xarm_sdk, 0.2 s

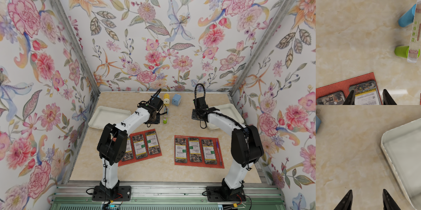R 452 -217 101, 55 -15 -82, -20 -98 4, 37. L 402 98 107, 37 -3 -93, -2 -100 2, 38. Camera -113 67 913, 63 -1 -78, 0 -100 1
right.set_servo_cartesian([451.7, -216.6, 100.5, 177.2, -34.8, -9.9])
right.set_gripper_position(346)
left.set_servo_cartesian([402.2, 98.3, 107.2, 178.6, -22.0, -0.4])
left.set_gripper_position(351)

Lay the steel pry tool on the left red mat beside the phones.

right.set_servo_cartesian([450.0, -226.5, 102.3, 179.3, -35.9, -8.6])
right.set_gripper_position(353)
left.set_servo_cartesian([432.5, 57.5, 113.3, 178.8, -30.4, -3.1])
